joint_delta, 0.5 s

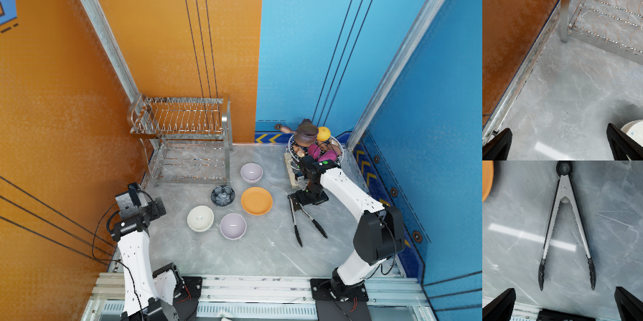R joints 18 97 81 -75 -1 0, 283 -210 127, -4 -1 -100, 30 -95 -1, 94. L joints 28 51 47 -45 1 2, 234 424 181, 59 28 -76, 42 -91 0, 94. Camera -115 45 912, 63 2 -77, 2 -100 -1

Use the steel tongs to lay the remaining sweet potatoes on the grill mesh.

done
